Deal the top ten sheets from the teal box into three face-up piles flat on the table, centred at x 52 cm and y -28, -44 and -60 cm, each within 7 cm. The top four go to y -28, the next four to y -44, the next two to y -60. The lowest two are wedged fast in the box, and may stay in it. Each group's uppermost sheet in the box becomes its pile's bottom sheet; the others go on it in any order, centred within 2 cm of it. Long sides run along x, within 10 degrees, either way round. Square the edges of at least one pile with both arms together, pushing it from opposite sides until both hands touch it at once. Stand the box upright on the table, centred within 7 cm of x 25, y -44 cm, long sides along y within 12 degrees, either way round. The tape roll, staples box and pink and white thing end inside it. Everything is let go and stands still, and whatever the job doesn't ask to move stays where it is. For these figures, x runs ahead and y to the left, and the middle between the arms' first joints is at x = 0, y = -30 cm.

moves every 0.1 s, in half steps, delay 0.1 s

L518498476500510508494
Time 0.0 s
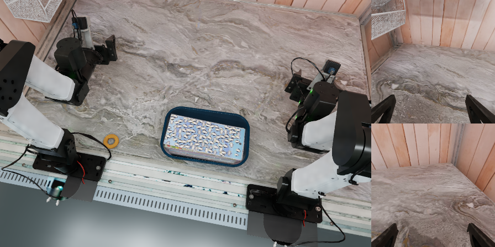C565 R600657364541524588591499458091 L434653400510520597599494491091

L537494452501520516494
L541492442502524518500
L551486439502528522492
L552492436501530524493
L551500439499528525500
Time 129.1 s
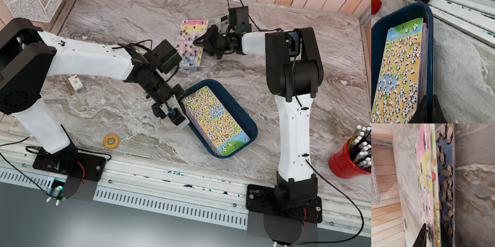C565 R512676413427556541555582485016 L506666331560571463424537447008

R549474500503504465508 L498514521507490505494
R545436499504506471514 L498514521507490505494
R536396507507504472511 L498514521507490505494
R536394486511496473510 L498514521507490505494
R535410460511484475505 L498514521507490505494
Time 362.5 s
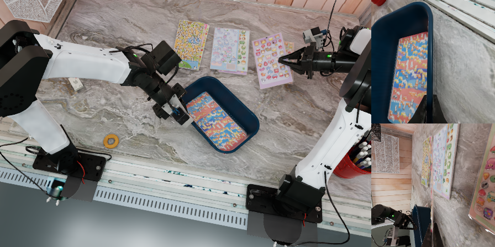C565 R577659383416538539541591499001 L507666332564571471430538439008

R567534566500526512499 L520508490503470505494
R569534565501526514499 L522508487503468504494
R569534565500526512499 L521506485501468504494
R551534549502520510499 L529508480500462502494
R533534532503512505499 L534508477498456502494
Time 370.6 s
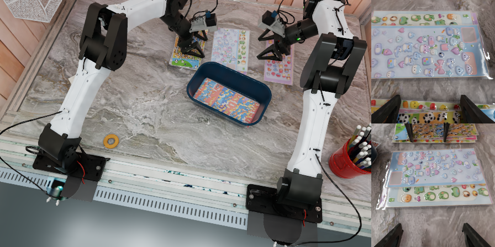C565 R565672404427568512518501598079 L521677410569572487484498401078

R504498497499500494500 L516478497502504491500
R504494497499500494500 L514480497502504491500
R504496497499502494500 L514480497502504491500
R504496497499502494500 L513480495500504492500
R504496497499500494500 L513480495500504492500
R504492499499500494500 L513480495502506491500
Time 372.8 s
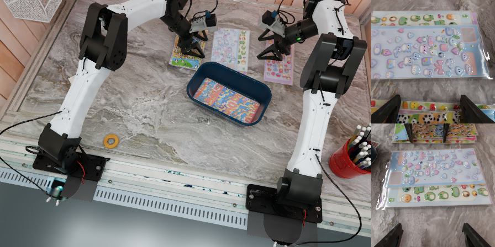C565 R565672404427568513518501598079 L521677409569571487484497401078

R498530492499500494500 L538486494502504491500
R497540495499500494500 L540502494502504491500
R497536505503502493500 L538514496502504491500
R490522512506502491500 L542520493502504489500
R484524510504502491500 L543522491500502488500
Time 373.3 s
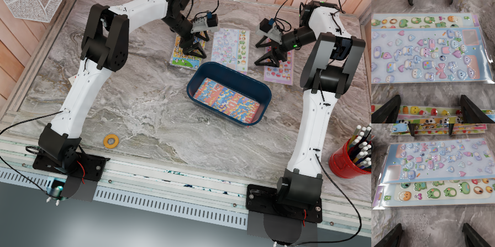C565 R564678402426567512518502598079 L523678410571570487483499401078

R477524507500502490500 L545522489497502486500
R470524504496502491500 L547522482495502487500
R474524503494502489500 L552522477493502487500
R480524500493500487500 L554522475493504487500
R489524498493500487500 L544522477494504491500
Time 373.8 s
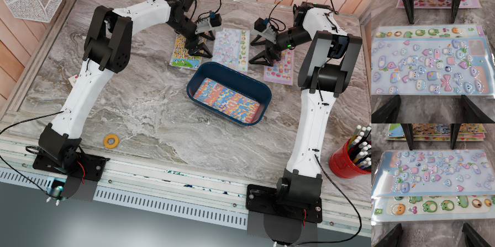C565 R559678404426565514518500598079 L528678410576564488484501401078

R495522497493502487500 L540522477494504493500
R493522497493502487500 L538522478495502495500
R489522498493502487500 L540522477495504497500
R491522496493502487500 L536522476
R487522497493502487500 L538524476
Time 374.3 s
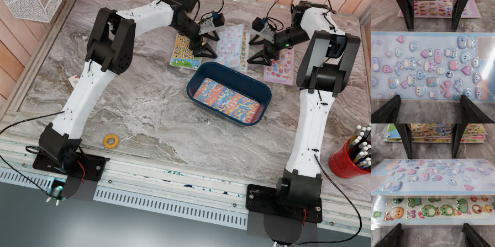C565 R558678405426566514519500598079 L532678410579560487485499401078

R483522495494500489500 L541524473
R481522496494500489500 L543524473
R479522496494500489500 L543524471
R475522497494500489500 L545526468500506500500
R476522495494498489500 L542526467500506502500
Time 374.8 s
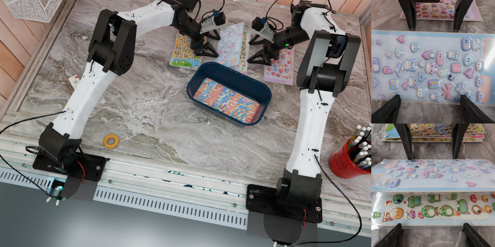C565 R559678405427566514519500598079 L533678411580559488486498401078

R476522495494498491500 L542526467502506502500
R476522495494498491500 L538526468502508502500
R478522494494498491500 L535528470502506502500
R478522494494498491500 L535528470502506502500
R478522494494498491500 L535528470502506502500
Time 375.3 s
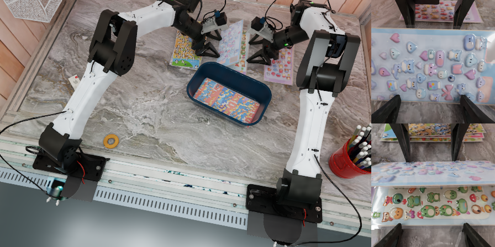C565 R558678405427567515520500598079 L534677411580559488486498401078

R478522494494498491500 L533528471502506502500
R478522494494498491500 L533528471500506502500
R478522494494498491500 L533528471500506502500
R478522494494498491500 L533528471501508504500
R484522493494498491500 L517526474503508504500
R490522492494498491500 L503522475503508504500
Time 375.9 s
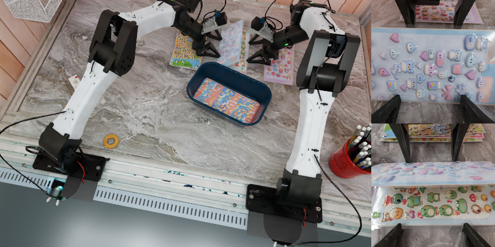C565 R558678405427567515520500598079 L534677411580559487486498401078

R496522491494498491500 L493522477501506504500
R500522490494498491500 L485520479501506504500
R500522490494498491500 L490516480501506506500
R500522490494498491500 L484514483499504506500
R500522490494498491500 L481514486498502509500
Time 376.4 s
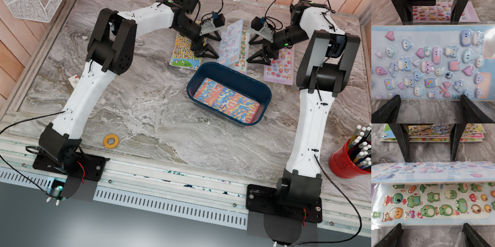C565 R558678405427567515520500598079 L533678410581557487483501401078

R500522490494498491500 L480514484498502509500
R500522490494498491500 L479514486498502509500
R500520490494498491500 L475514489498500509500
R500520490494498491500 L474514493498500511500
R500520490494498493500 L473514495498500511500
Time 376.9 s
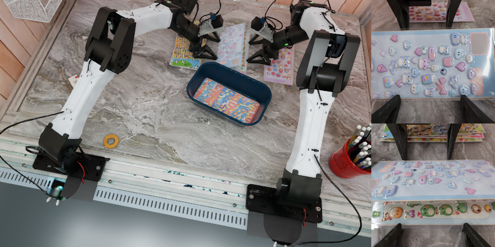C565 R558678405427567515520500598079 L532678408582556485481501402078

R500520490494498493500 L476512495498498511500
R500520490494498493500 L479512496498498511500
R500518490494498493500 L481512496498498511500
R500518490494498493500 L483512497498498511500
R500518490494498493500 L483512497498498511500
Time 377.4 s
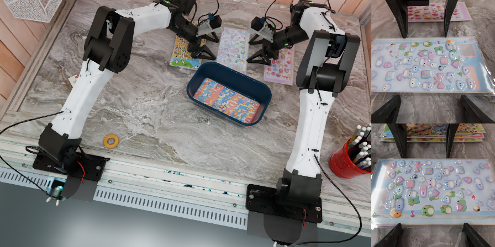C565 R558678405427567515520500598079 L531678408582555484481501402078

R500518490494498493500 L483512497498496511500
R500518490494498493500 L483512497498496511500
R500520490494498493500 L483512497498496511500
R500518490494498493500 L496514493498496511500
R500518490494498493500 L512514487498496511500
R498520490494498493500 L520514486498498511500
R498520490494498493500 L526514488498496511500
R496520491494498493500 L532514489500496510500
R494520491494498493500 L536518486500498508500
R490520492494498493500 L534518485497498507500
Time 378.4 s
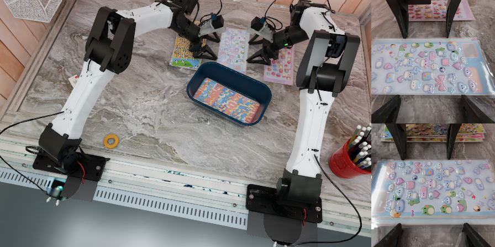C565 R558678405427567514520500598079 L533678408581558486482500402078

R488518492494498493500 L532520485497500507500
R488518492494498493500 L528520486
R484520493494498493500 L533520483
R480520494494498493500 L537522480
R480518494495498495500 L537522480
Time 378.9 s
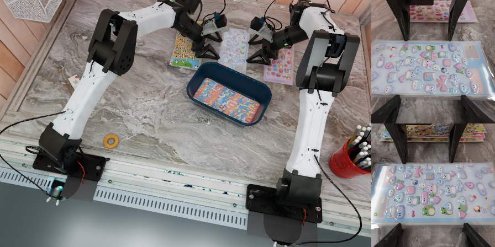C565 R558679405428567514519500598079 L534678409580558486483499401078

R480518494495498495500 L538522478
R478520494495498495500 L540522477
R478520494495498495500 L540524475
R478520494495498495500 L540524475
R479520496 L540524475
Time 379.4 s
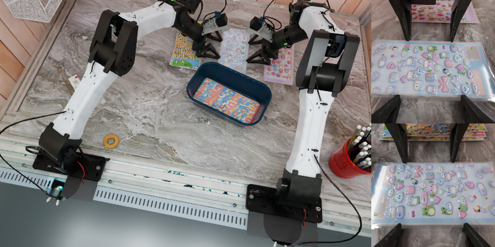C565 R558679405429569514520500598079 L535678409580559486484498401078

R478520494 L538524476
R478520494 L538524476
R478520494 L538524474
R478520494 L538524474
R478520494 L538524474
R499510494 L519514484
R519498494 L498506492
R531474492 L483492497
R541450492 L468478505
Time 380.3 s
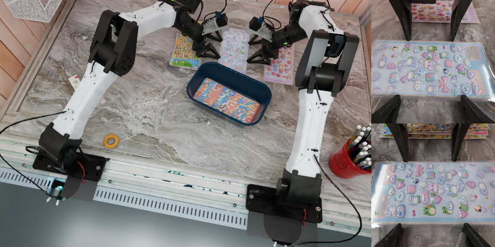C565 R558678405430570513518500598079 L535678409580559486484498401078

R533420483495506503500 L467440497
R530404476493512504500 L462402494
R514424470486528501500 L448396486493488506500
R503426477487538497500 L443394481493478506500
R498430490489548494500 L439402480493468506500
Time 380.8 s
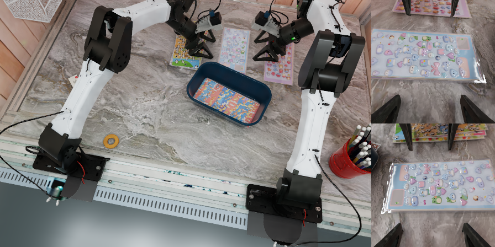C565 R562671398432573509524511597079 L524675405575564482487487402078

R502436512494554491500 L443406493497462505500
R497450517492556491500 L445418503497456505496
R495458515490558490500 L444428505497454505500
R497456517492560489500 L442434506495454505495
R499452516492560489500 L442432506497454505500
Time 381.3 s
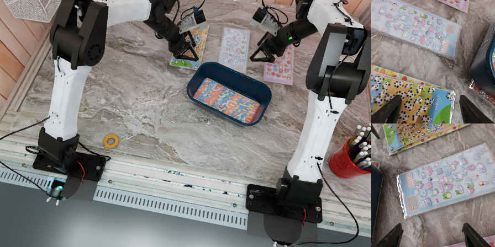C565 R559667395443580517551519584079 L509671398570571491514473405075

R499448516494560491500 L440432508497454505500
R501450516494560491500 L440434506495452507500
R500452512492560491500 L438436505495452507495
R500454510492560491500 L437438503494452509495
R500454510492560491500 L434442499494454509495
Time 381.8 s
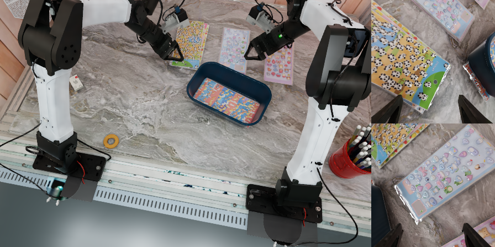C565 R557665393457588522576522561079 L494668394563578501544465417071

R499454506492560491500 L434444497492454510500
R499460504492562491500 L429450490488454513500
R498466498492562491500 L428454488488454513500
R495470495492562491500 L426456487486454513495
R494472493492562491500 L425458483486452513495
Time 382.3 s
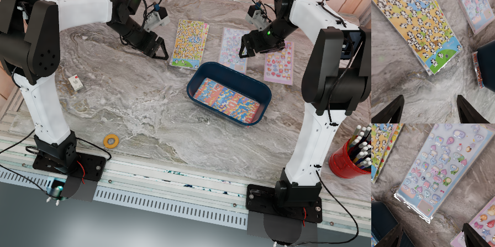C565 R555664391473594521593519533079 L479665391553584507568462438067

R494470493492562491500 L423458483486452513495
R496470491492562491500 L423460481485454515500
R496472489490562490500 L423460481485454515500
R496470491492562491500 L422464479485454515500
R494468493492562491500 L421466475485454515500
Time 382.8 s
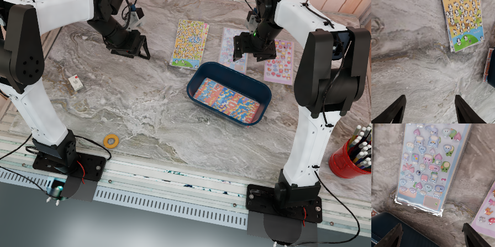C565 R551666386486598516599513504079 L465663387543590508585463463064

R493470495492562491500 L421464473485454517500
R493476495490562490500 L421466473483454518494
R492488491488562490500 L421466473483454518494
R493500487483562489500 L419474472483456518495
R494504483483562489500 L417476472483456518500
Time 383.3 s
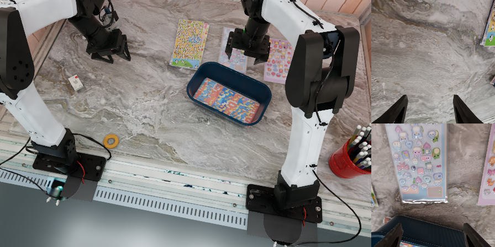C565 R547663383499600509595504470079 L448661381530595503596470498059

R500520490490548492500 L415486473483456518500
R503536493497534495500 L412494471483456518500
R508532498501522496500 L438492478491470514500
R504530501504514497500 L439494480491470514500
R497524505508510498500 L435496481489468517500
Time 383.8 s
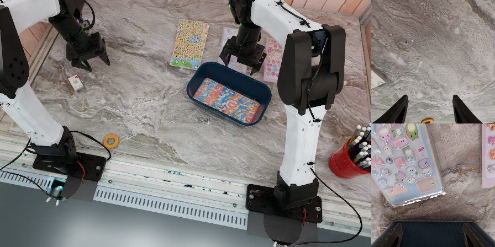C565 R547668378504600500589496454079 L434663377521598497595480524058

R496516509510508500500 L444494485493474514500
R493508504510508500500 L437500480489470517500
R490496500511508502500 L432506477485468517500
R492488502511508502500 L445504481488474513500
R487478499513502501500 L436510478485472515500
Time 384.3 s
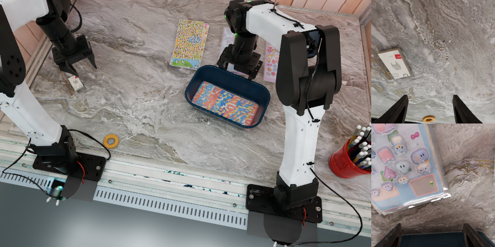C565 R545675375505600498588494453079 L423665373516598493589489544058

R484470501515496503500 L432512477481470516500
R489468504515496503500 L445508481484476513500
R484468501515488503500 L465500487490484510500
R481472498513482503500 L487488497500494508500
R473472489513474503500 L496486501501498506500
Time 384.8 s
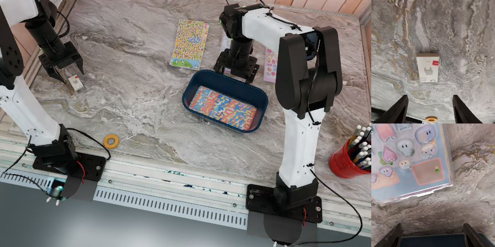C565 R542675372506600499590494458079 L413669370512598485582499558058

R469472486513470503500 L496486501501500506500
R469472486513468505500 L496486501
R471472488513470505500 L496486501
R476472493513474505500 L498486500
R476472495511478506500 L498486502
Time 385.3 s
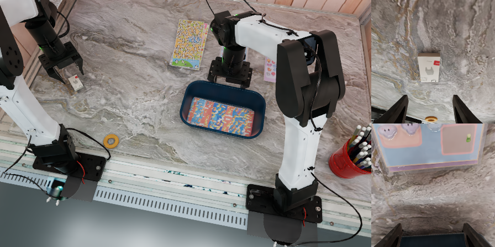C565 R537675366505600500597495476079 L413669370512598484581500558058

R484474503511486506500 L498486502
R489474508511492506500 L497486505
R497466523511498506500 L497486505
R501454536511500506500 L499486504
R501430543511502506500 L499486506
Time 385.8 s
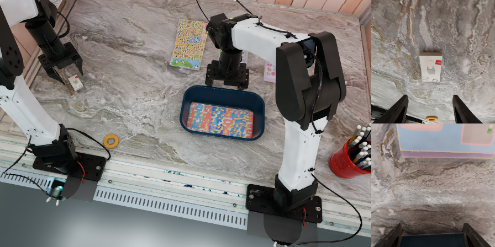C565 R535674364505600500599495486079 L413668369511598483581501558058

R501416545511502506500 L499486506
R505428532507502505500 L499486506
R511442514 L499486506
R513454505 L499486506
R511456504 L497486507
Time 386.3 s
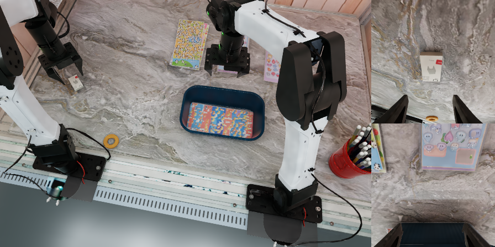C565 R533662369503600505599497487079 L412668369511598483581501558058

R509458506503506504500 L499488506
R508464509503506504500 L499490504
R508464509503506504500 L500492502
R507462513505506505500 L501492504
R507464513505506505500 L501492504
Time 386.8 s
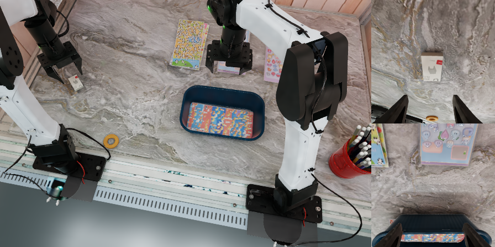C565 R534657369504600503599496487079 L412668369510598483581502558058

R506468511505506505500 L501492504
R504472511505506505500 L501492504
R505478513505506505500 L501492504
R505480515507506505500 L501492504
R503482516507506505500 L501492504
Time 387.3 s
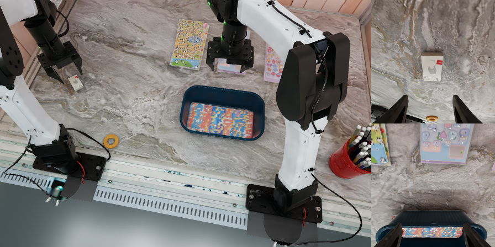C565 R534655368504600502599496487079 L412668369510598483581502558058

R503484516507506505500 L501492504
R503484516507506505500 L500494502
R503484516507506505500
R503482516507506505500
R503482516507506505500
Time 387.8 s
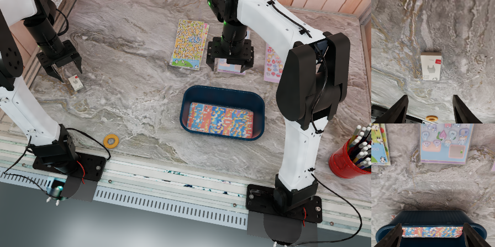C565 R534655368504600503599496487079 L412667370510598485581501558058

R503484516507506505500
R504488511505506505500
R504488511505504503500
R504488511505504503500
R502488512505504505500
R502488512505504505500
R502488512505504505500
R502488512505504503500
R502488512505504503500
R502488512505504503500
R502490512505504503500
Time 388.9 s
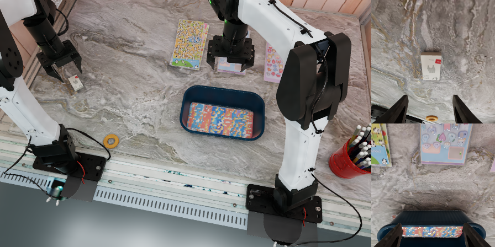C565 R534654369504600503599497487079 L412667370510598485581501558058

R502490512505504503500
R502492510505504503500
R502494508505504503500
R502494508505504503500
R502494508505504503500
R502494508503504504500
R502494508503504504500 L498526502
R502494508 L495544507
R500494508 L494558509
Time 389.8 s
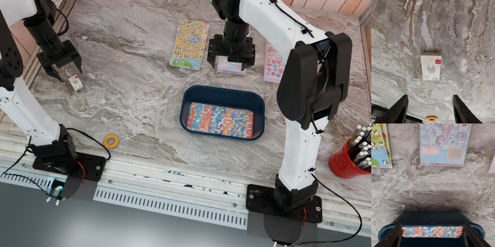C565 R534653369504600504599497486079 L412667370510598485581501558058

R499494506 L492562512
R499494506 L492560512
R499494506 L494554511
R499494506 L494542509
R499494506 L495538507
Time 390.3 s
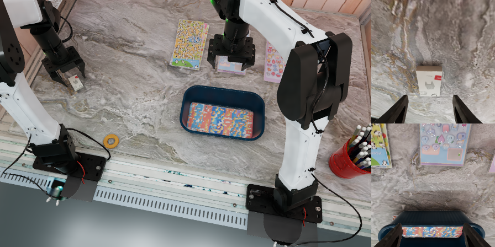C565 R534653369503600503599497486079 L412675371510599486581501558058

R499494506 L496538503
R497494507 L496540501
R497494505 L498538498
R498494502 L498536500
L498536498
